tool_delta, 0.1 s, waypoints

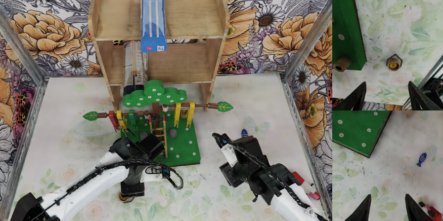R 220 783 280, -9 87 49, 84 -19 51, 56. L -106 810 228, -12 99 3, 15 5 -99, 68. Camera 926, 1 85 53, 100 -1 0

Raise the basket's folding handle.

R472539484511485488499 L491513532497482503501
